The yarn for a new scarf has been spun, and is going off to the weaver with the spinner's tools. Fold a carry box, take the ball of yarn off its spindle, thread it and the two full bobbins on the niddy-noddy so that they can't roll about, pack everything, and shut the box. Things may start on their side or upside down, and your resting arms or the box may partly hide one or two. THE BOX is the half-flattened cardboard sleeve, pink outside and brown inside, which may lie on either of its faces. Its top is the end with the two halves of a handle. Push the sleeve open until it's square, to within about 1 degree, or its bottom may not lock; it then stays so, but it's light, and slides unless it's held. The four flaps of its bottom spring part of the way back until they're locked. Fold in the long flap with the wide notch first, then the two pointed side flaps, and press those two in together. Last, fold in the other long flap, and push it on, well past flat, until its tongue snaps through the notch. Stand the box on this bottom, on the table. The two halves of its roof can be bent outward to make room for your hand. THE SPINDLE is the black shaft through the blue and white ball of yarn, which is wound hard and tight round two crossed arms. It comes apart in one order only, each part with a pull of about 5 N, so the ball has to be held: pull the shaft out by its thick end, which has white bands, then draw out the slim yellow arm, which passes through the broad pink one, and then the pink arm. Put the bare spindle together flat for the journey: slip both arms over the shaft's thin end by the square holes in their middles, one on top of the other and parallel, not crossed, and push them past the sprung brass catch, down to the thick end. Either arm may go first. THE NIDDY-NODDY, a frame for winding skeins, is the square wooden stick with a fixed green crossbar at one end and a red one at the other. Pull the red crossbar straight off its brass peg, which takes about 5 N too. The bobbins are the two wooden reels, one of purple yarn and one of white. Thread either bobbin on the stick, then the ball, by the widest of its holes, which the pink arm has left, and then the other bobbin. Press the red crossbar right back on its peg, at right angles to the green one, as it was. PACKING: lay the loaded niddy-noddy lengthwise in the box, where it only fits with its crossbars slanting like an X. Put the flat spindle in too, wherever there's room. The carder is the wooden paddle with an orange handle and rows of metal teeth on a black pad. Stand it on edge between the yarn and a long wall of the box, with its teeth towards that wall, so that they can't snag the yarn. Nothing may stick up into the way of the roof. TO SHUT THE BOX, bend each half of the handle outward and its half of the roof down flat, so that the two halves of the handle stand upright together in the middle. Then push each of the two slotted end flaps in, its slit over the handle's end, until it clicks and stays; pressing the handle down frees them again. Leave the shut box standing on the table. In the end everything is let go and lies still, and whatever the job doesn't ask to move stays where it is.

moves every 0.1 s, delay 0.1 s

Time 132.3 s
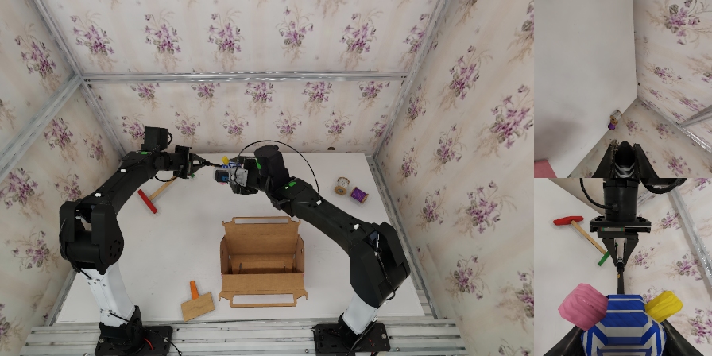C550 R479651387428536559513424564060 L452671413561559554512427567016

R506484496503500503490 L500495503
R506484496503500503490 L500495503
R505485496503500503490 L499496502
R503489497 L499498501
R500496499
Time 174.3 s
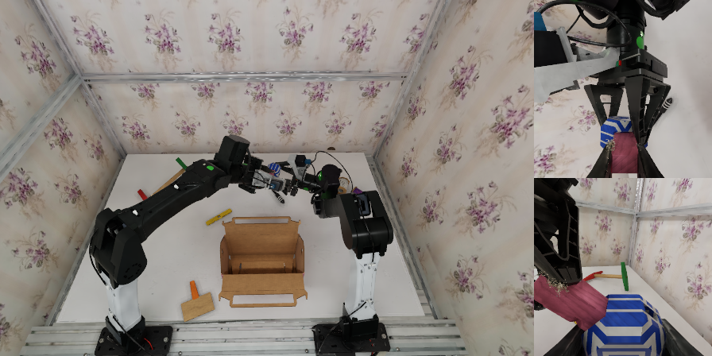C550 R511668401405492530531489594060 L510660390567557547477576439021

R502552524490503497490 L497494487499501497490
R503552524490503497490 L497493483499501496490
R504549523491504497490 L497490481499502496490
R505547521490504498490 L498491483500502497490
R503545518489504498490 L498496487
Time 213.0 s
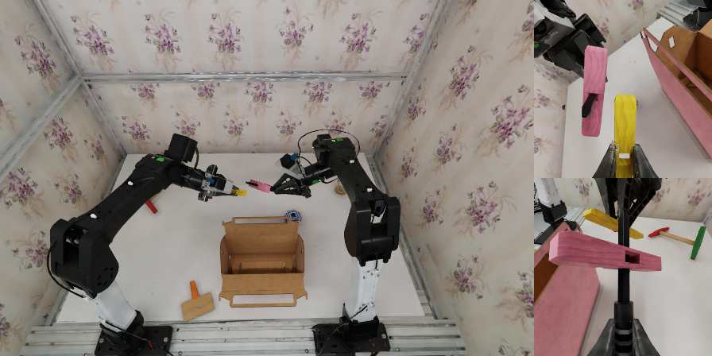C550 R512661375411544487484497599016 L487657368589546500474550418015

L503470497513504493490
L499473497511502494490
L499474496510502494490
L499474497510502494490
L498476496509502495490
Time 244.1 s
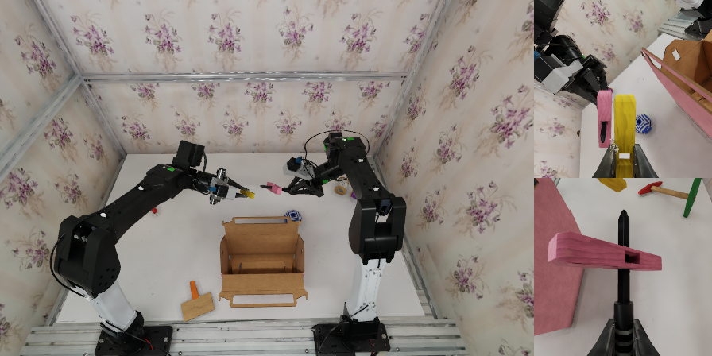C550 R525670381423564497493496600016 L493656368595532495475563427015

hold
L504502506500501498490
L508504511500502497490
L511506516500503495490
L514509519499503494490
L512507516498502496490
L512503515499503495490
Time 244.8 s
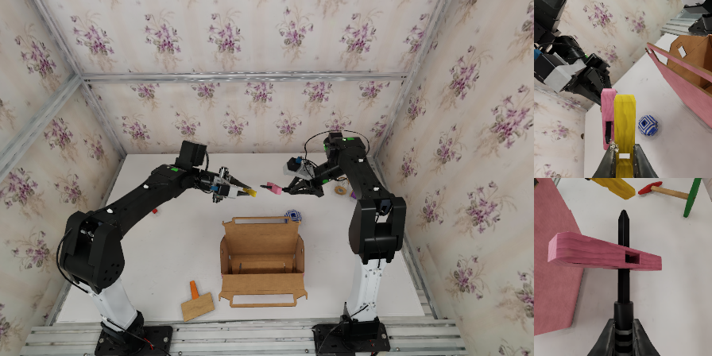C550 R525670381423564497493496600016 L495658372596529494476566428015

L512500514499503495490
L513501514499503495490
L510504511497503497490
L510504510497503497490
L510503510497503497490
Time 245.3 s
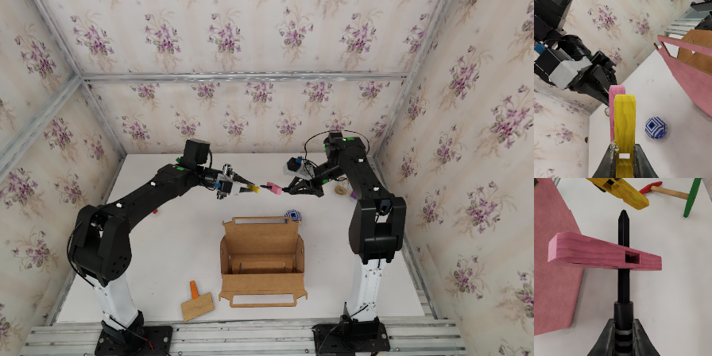C550 R525670381423564497493496600016 L497658375597525493477568430016

L511505510497502497490
L511506511497502497490
L510506509497502497490
L509505508497502498490
L508504506497502499490
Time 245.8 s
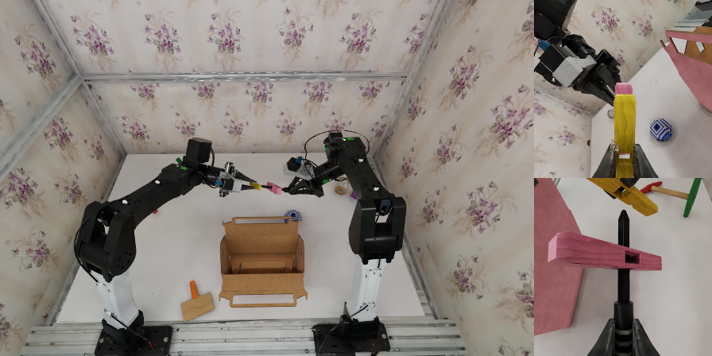C550 R525670381423564497493496600016 L498658377597522492479569431016

L507503504497502499490
L506504504497502500490
L506505503497502500490
L506506503496501500490
L504507502496501500490
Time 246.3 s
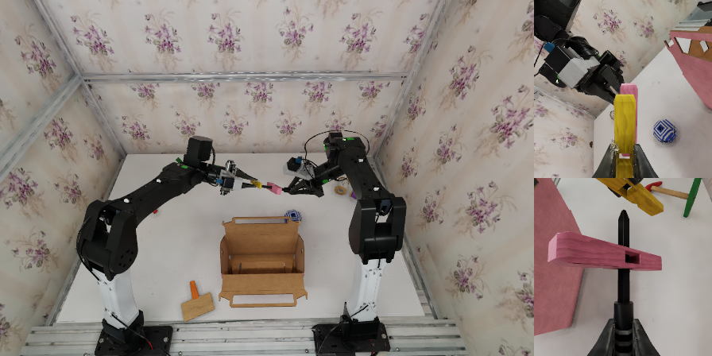C550 R525670381423564497493496600016 L499658379597521492479569431015

L503506501497501500490
L502502500
L502499500
L501497499
L501498499
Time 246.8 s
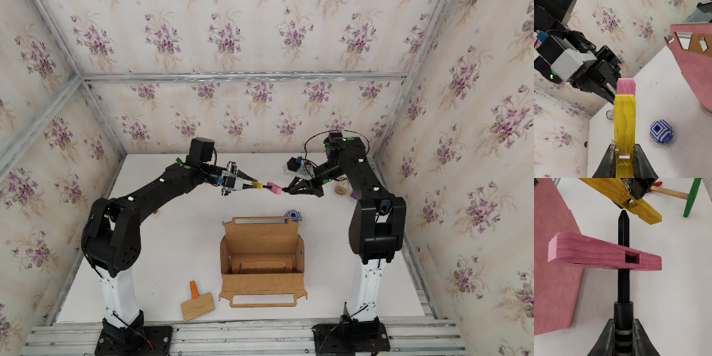C550 R525670381423564497493496600016 L500660379597521491479567429016

L501498499
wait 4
L500499500
L500500499
hold
L500501498
L500501498
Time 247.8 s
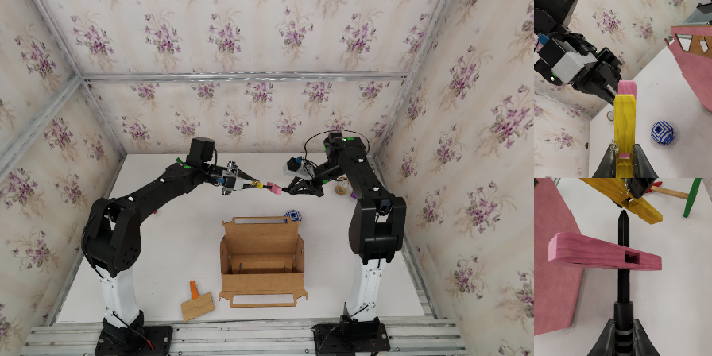C550 R525670381423564497493496600016 L500659379597521490479568429016

L500501498
L499502498
L499502498
L499502498
L499502498
L499502498
L499501498
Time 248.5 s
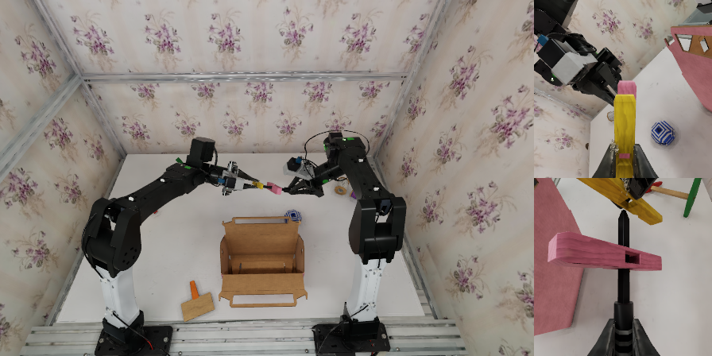C550 R525670381423564497493496600016 L500660379597521490479567429016

hold
L500498499
L500497499
L500497499
L500497500
L499498500
L500499501
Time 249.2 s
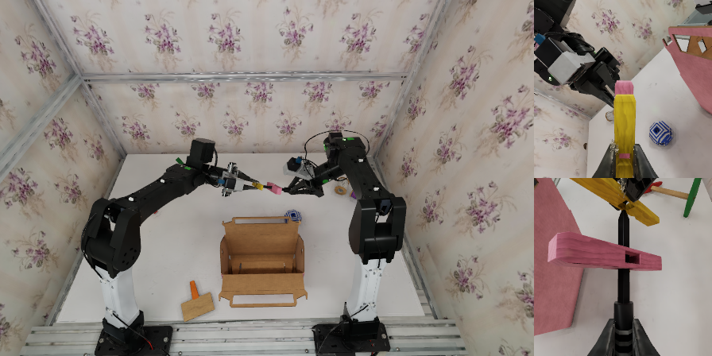C550 R525670381423564497493496600016 L500660378597521490478567429016

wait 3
L504501501
L508502501
L510503501
L511505503
L512507505
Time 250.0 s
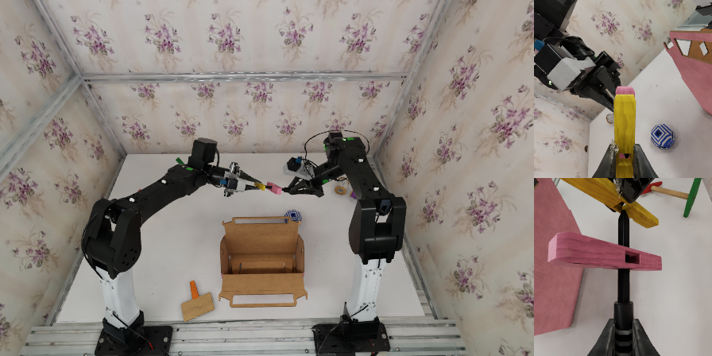C550 R525670381423564497493496600016 L502659378597521490479568430015

L515509504
L520511504
L524513504
R493498497500498501490 L527517502499501500490
R488493496501497504490 L530518500
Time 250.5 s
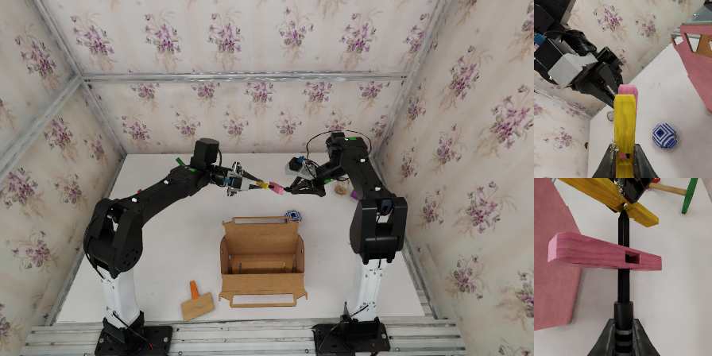C550 R527671382425566498494496600016 L504660379597522493480566428015

R481488494501496507490 L532519497500502500490
R474484492501495510490 L535522495500503501490
R468480489501493512490 L538525493500504501490
R462475487501492515490 L541526491500505502490
R457470485501491518490 L544527489500505502490
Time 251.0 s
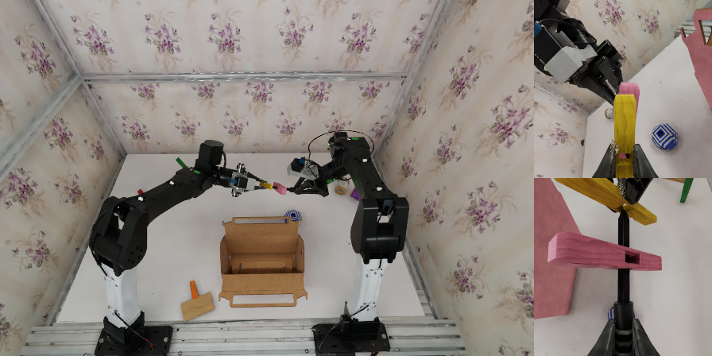C550 R530673383428570500496495600016 L507664381597522494481564425016

R451465483501490521490 L547528487500506502490
R445460481501489525490 L550529485500506502490
R443459481501488526490 L548526484501507501490
R441457479500488527490 L545523483502507501490
R439456478500488528490 L543521481503507501490
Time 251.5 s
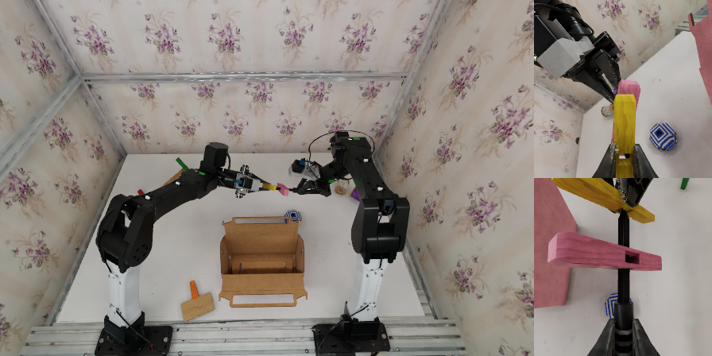C550 R532674384431572501496495600016 L510667382597524494480562424016

R443458480500489527490 L538518483502507501490
R443458480500488527490 L538518483502507501490
R443458480501488527490 L538518483502507501490
R443458480501488527490 L538518483502507501490
R443458480501488527490 L538518483502507501490
R443458480501488527490 L538518483502507501490
R443458480501488527490 L538518483502507501490
R443458480501488527490 L538518483502507501490
R443458480501488527490 L538518483502507501490
R443458480501488527490 L538518483502507501490
R500500500500500500490 L500500500500500500490
hold
R498499499 L501501498
R497498499 L502501498
R497498499 L502501498501502498490
R497498499 L502501498502503495490
R497498499 L502501498503504493490
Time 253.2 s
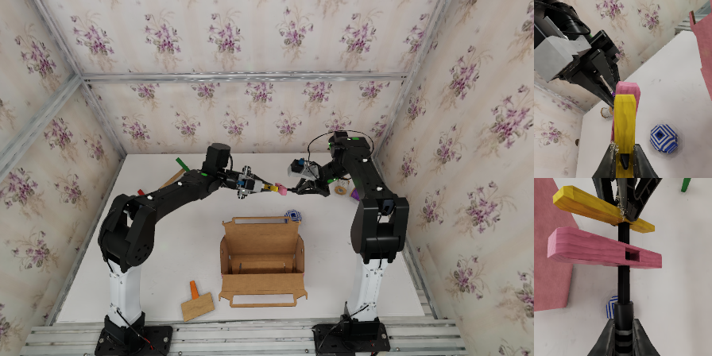C550 R532674384431573501497495600016 L511667382597523494481563425016

R496498499 L501500498504505491490
R496498500 L501499498504506491490
R497498500 L501499499504507490490
R498498501 L501500499504507490490
L500503500504508489490
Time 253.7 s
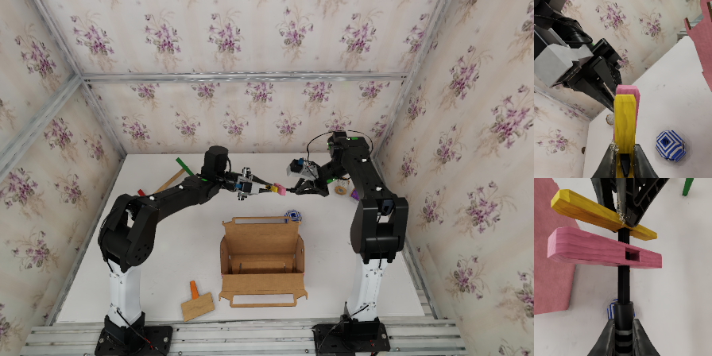C550 R530673383429571500496495600016 L511666381599514492484568428016

R502502501 L500504500504507490490
R502502501 L500505500504507491490
R502502501 L501505501503505494490
R502502501 L502505501502504496490
R502502501 L503505501501503498490
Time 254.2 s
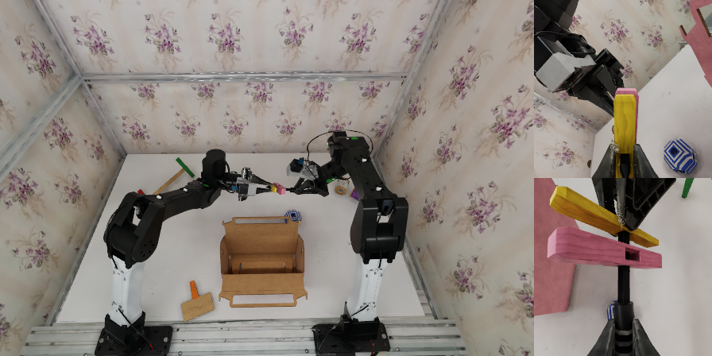C550 R530673383429571501495495600016 L511666381599506488487571431016

R502502501 L504506501501503498490
R502502501 L506506501501503499490
R502502501 L507506501502503499490
R502502500 L508506501501503499490
R502502500 L509506501
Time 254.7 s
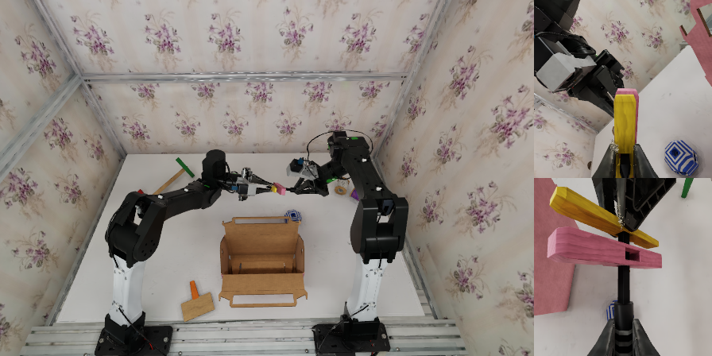C550 R530673383430571501495494600016 L512666381599506488487571431016

R502501500 L509506501501502499490
L508505501
L507504501
L507504501
L507504501
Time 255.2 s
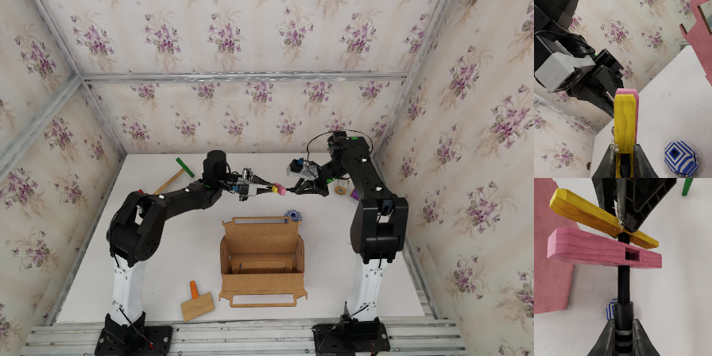C550 R531673383430572501495494600016 L512667381599505487487571431016

L506503501
L503502500
hold
hold
hold
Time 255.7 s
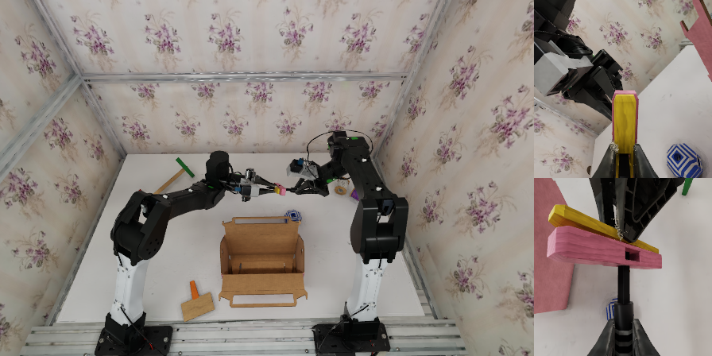C550 R531673384430572501495494600016 L514667381599505486487572432016

hold
R497499499500499501490 L501502500
R494497498500499502490 L503503499
R492496498500499503490 L504504498
R490494497500498504490 L505505497
R487493497500498505490 L507506497
R486491496500497506490 L508507496
R485491496500497506490 L511507496
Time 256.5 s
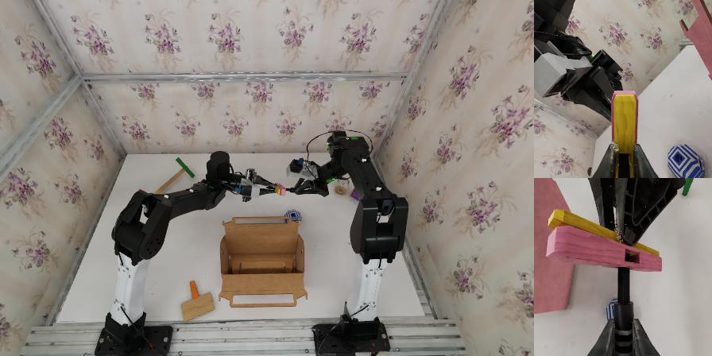C550 R530673383430572501495494600016 L515668381599504486487573433016

R485491496500497506490 L513508496498500502490
R485490497501497507490 L515508496498500502490
R484490497501497507490 L516508496497500502490
R485490497501497507490 L516509497497500502490
R486490498501498507490 L515508497497499502490
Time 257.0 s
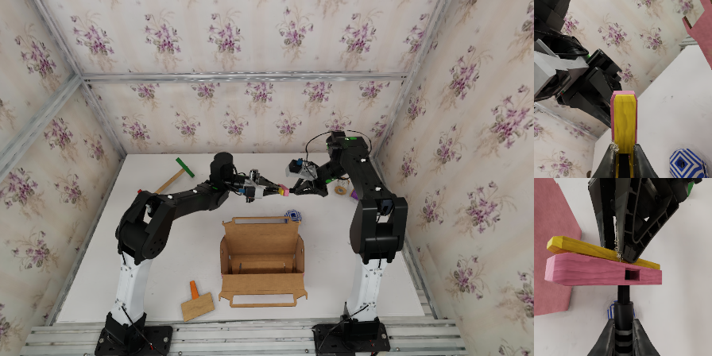C550 R530673383430572500495495600016 L518668381599504485487573433016

R486490498501498507490 L516509497497499502490
R487490498501498507490 L515508497497499502490
R488490499501498506490 L514508497497500502490
R487490498501498507490 L517509497497500502490
R486490497501498507490 L517510495497499502490
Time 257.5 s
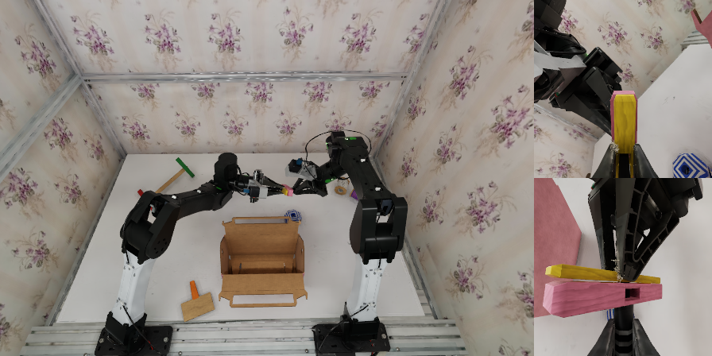C550 R529673383430571501495494600016 L520669381599504485487573433016

R485490496500497507490 L518510494497499502490
R486491495500497506490 L515509494497499502490
R488491496500498505490 L514507494498500502490
R490493496500498505490 L512506495
R492494497500498504490 L510505496
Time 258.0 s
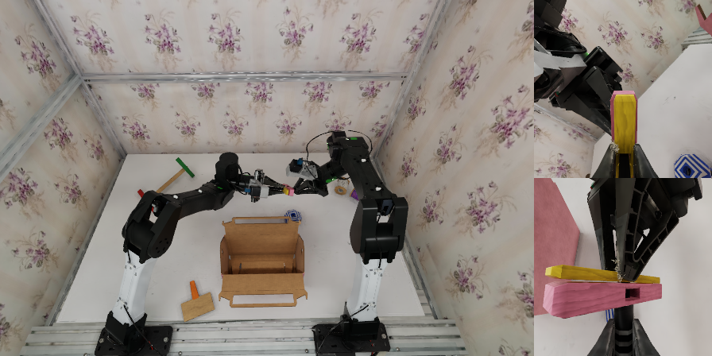C550 R530673384430571501495494600016 L521669382599504485487573433016

R493495497500498503490 L509504497499499502490
R495496498500499502490 L507503498
R497498498 L506502499500498501490
R499499499499500501490 L504501499
R499499498 L505501499
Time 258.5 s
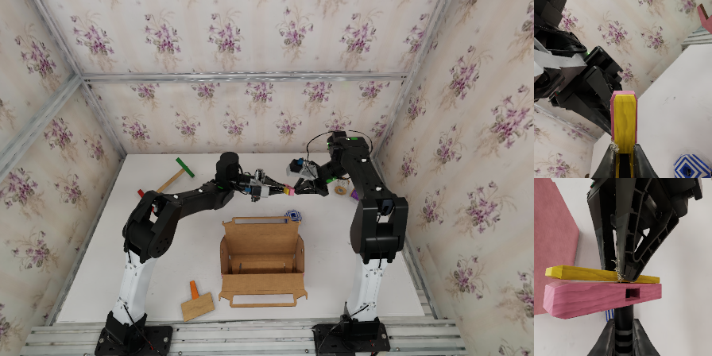C550 R530673384430571501496494600016 L521669382599504485487572432016

R499498498 L505501499
R499498498 L505501499
R499498498 L505501499
R499498498 L505501499
R498498498 L504501499
R497498498 L503501499
R496498498 L502501499
R496498498 L501500498
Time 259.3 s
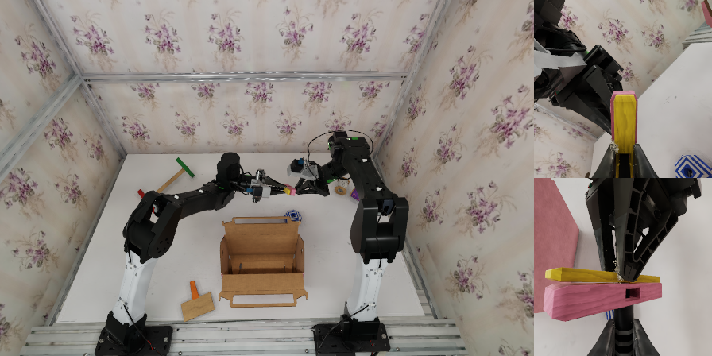C550 R531674384431572501496494600016 L522669382599505486487572432016

R496498499 L501500498
R496497499
R496497499 L501500498499500500518
R496497499 L501500498499500500518
R496497499 L501500498499500500516
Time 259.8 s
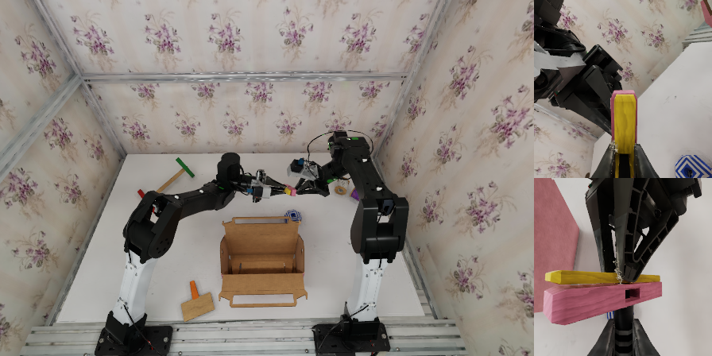C550 R530673383430571501496495600016 L524670381599505486487573433031

R498498500 L496500503
R501498502 L491500507
R501498502 L492500507
R502499502 L483498505
R503499502501501500490 L472495505
R504500502 L455492503
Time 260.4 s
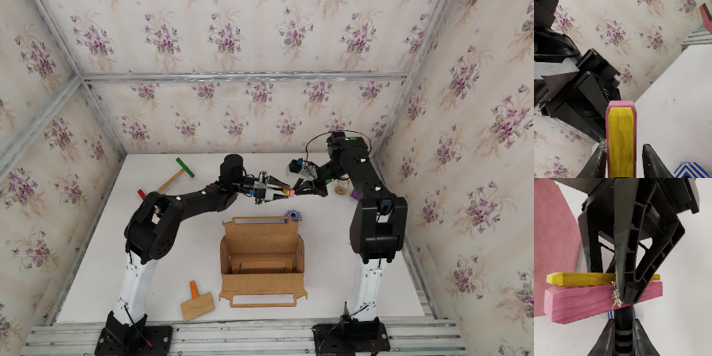C550 R529673383429570500495496600016 L522670381599505486487572432032

R505501502 L444486498
R518517518510505493490 L451482494503502498500
R530533534518508488490 L463482492504503498500
R544543545525512484490 L481488491504504499500
R554540553531516480490 L491495492503504499500
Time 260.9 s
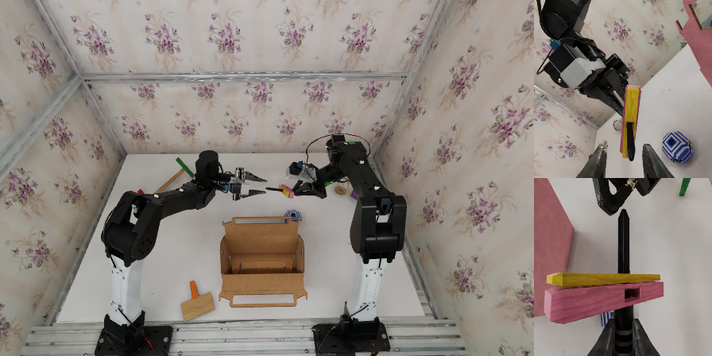C550 R532683387430572506498490599016 L505667383599504489489571431032

R557531555535518479490 L496498493502503500500
R557524555537518478490 L497498493502503500500
R555529550536518479490 L497497494502502500500
R554536545534519480490 L497497494
R546536538529517483490 L498496495
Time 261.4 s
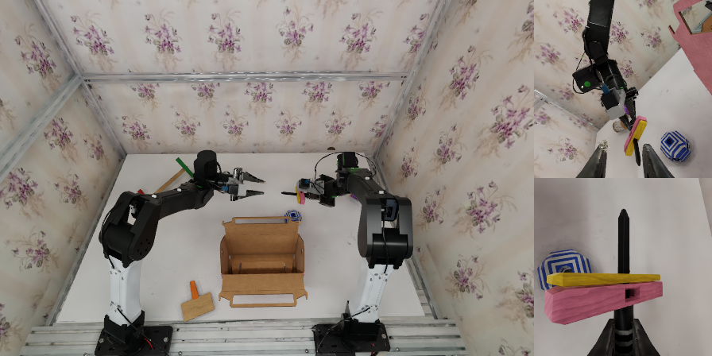C550 R548703398447576537510462592016 L505667381599505487488572431032

R538530535525515486490 L499496497
R527524536521511489490 L499498498
R520529532515509491490
R517522523510508493490
R516511516507508493490
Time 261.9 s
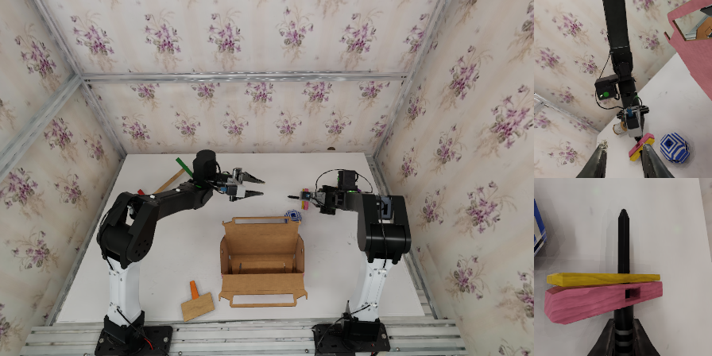C550 R553717405455572553513446583016 L504666380599505486487573433032

R516500512507507494490
R515497510506507494490
R515499508504507494490
R514500506503506494490
R513500504503506495490
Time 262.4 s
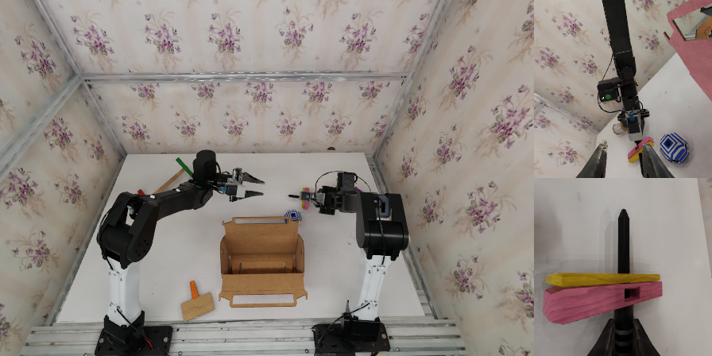C550 R554717407457570557514443581016 L504666380599505486487573432032

R510500503502504496490
R507499502501503497490
R505496503
R503495503
R501495502
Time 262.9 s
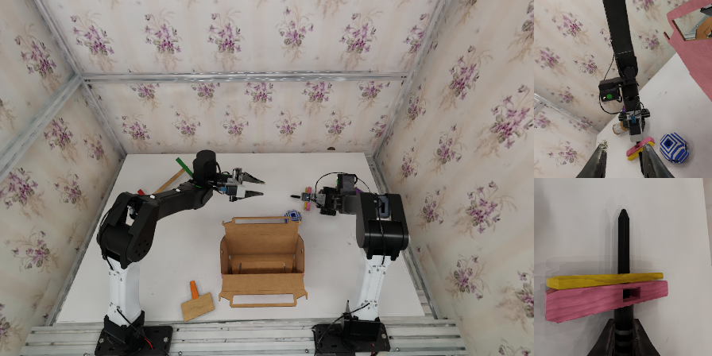C550 R556718407462572559514442580016 L504666380599505486487573432032

R500495502
R500495502
R500495502
R500495502
R500495502
R499495502
R499496501
R499497500
hold
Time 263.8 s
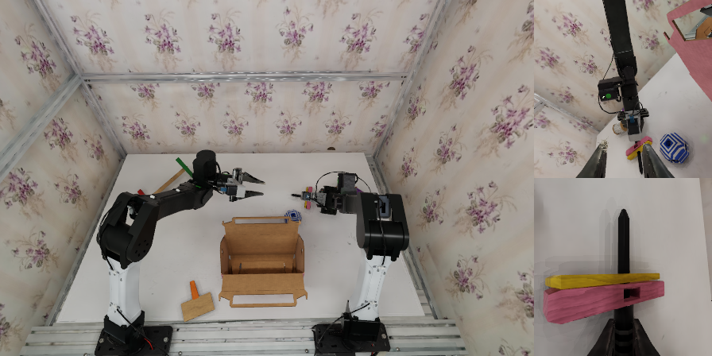C550 R556717408463571560515441579016 L504666380599505486487573432032

hold
hold
hold
R499500500500499500524
R499500500500499500524
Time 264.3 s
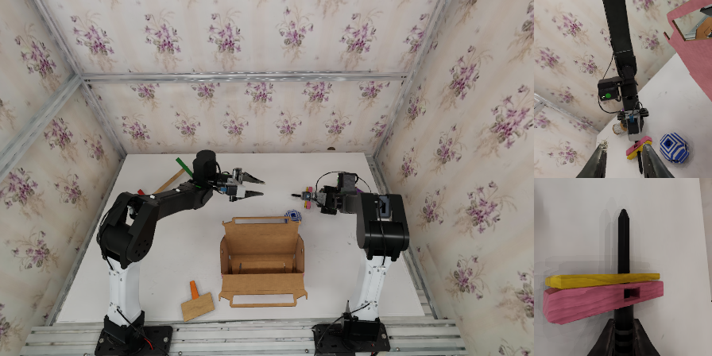C550 R556717408463571559515441580018 L504666380599505486487573432032

R499500500501500500520
R499502499
R499503498
R499504498
R505486489
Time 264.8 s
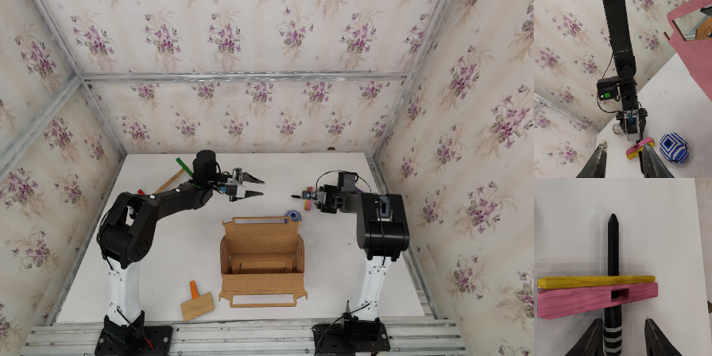C550 R556716409462570560515440579038 L504666380599505486487573432032

R510470480
R513461481494500500507
R514462487489501500507
R511484499476502501500
R507503505466503501500
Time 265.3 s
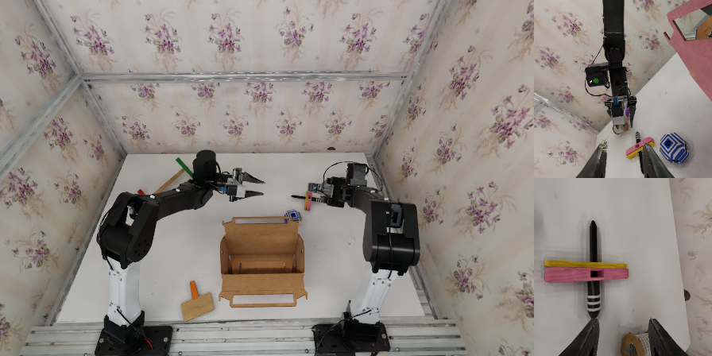C550 R561698408464571561517441579044 L504666380599505486487572432032

R506518501457504501500
R505535487449506500500
R504539466444506498500
R502532453443506497500
R501527451455505497500
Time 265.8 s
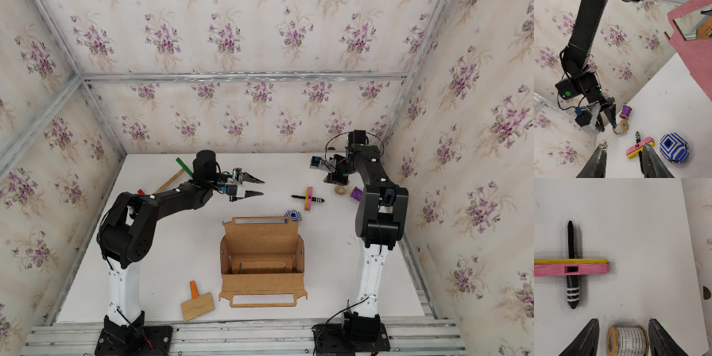C550 R564695417465588531522475594044 L504666380599505486487572432032

R498525454466503498500
R497525459475501498500
R498522473483500498500
R499520484488500498500
R499519488490500498500
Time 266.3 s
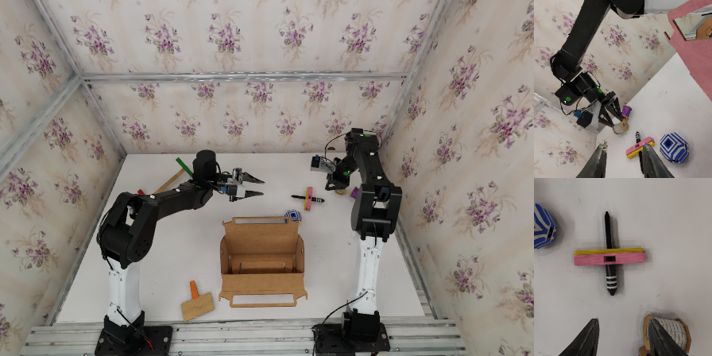C550 R564697408466593512524496597044 L504666380599505486487572432032

R498517491492499498500
R499511494495499499500
R500504498
hold
R501498502
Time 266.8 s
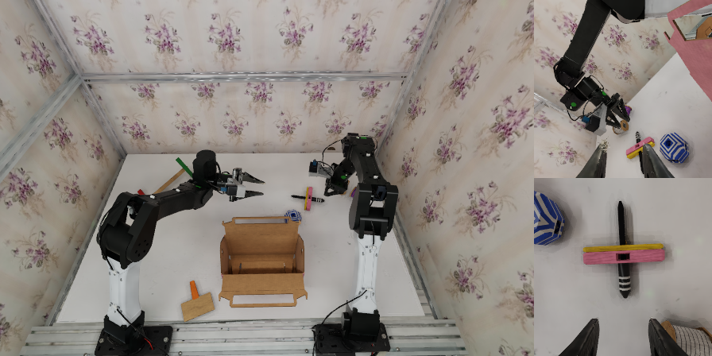C550 R563702406468595505524503597044 L504666380599505486487572432032

hold
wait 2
R495513501501498498500
R489526501502497496500
R486534501502496495500
R488523503503496496500
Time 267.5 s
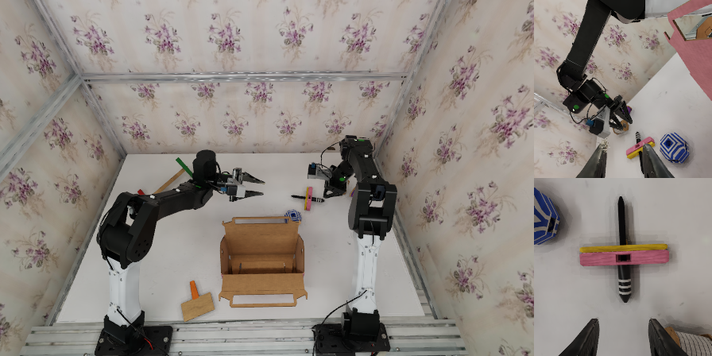C550 R561709404470595501521505598044 L504666380599505486487573432032

R491513509506497497500
R496512510505499498500
R496516505503500498500
R498512503
R497514501
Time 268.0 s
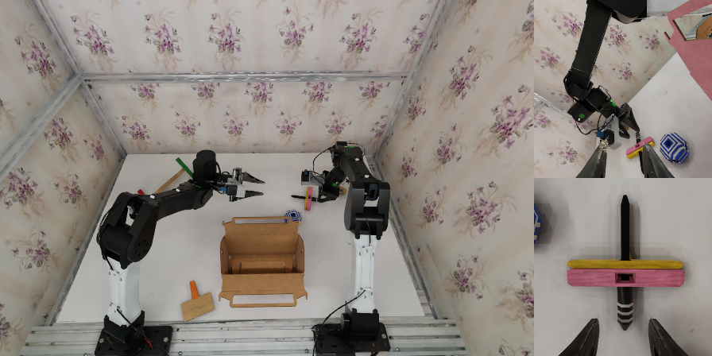C550 R559714406472596505519500598044 L504666380599505486487573432032

R496512501
R495513501
R495514500
R495515500
R495517499
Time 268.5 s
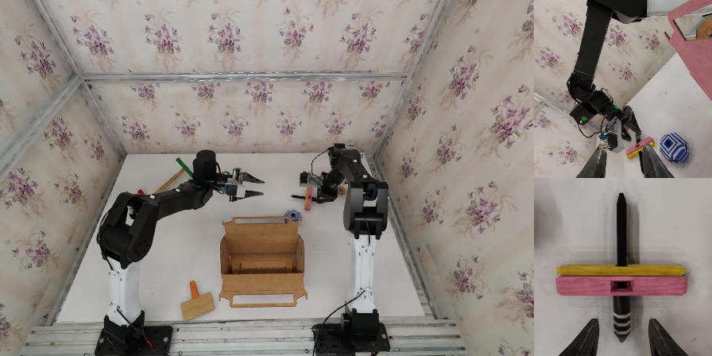C550 R558716407472596507519499598044 L504666380599505486487573432032

R496516498
R497513497
R498510498
R498508498
R498508497
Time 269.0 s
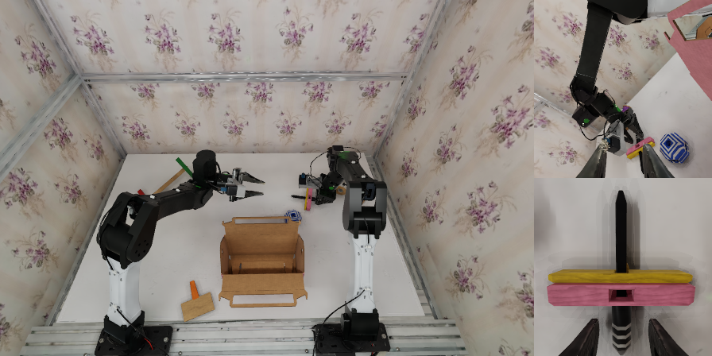C550 R557718408473596507519498598044 L504666380599505486487573432032

R498507497
R499504498
hold
hold
hold
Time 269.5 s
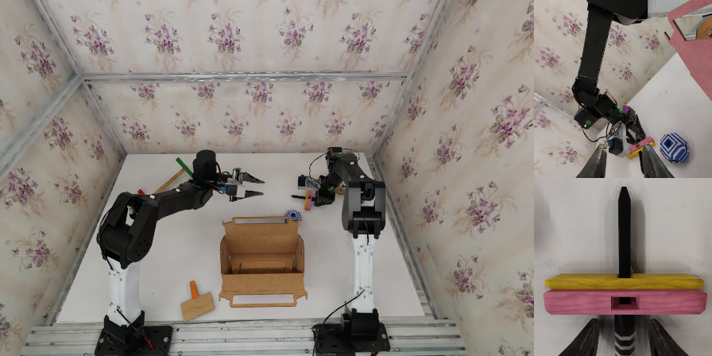C550 R557720407473596506519500598044 L504666380599505486487573432032

R501500500500500500460
R500500500500500500460
R500500500500500500476
R500500500500499500486
R500500500500499500486
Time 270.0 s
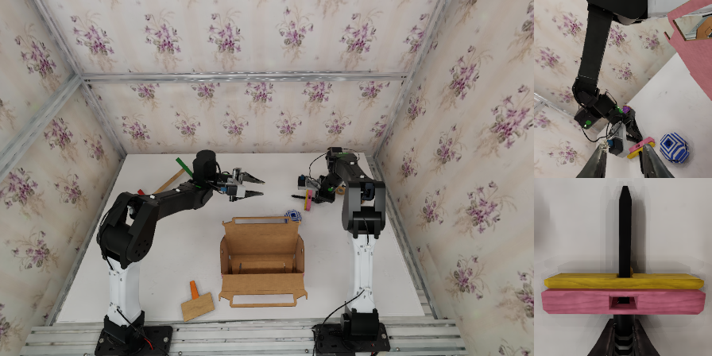C550 R557720407473596506519500598015 L504666380599505486487573432032

R500500500500500500486
R501484500
R502468499
R495449499503499500490
R488434500507499500490
R476422495512499500490
R465408493517499501490
R461400490521500502490
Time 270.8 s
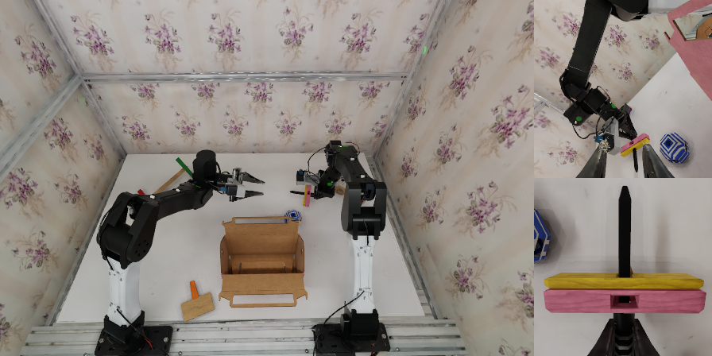C550 R552705406474596509517495598015 L504666380599505486487573432032

R461404486521501503490
R465414481519502504490
R468421479518502505490
R471423475519502506490
R471422473520502507490
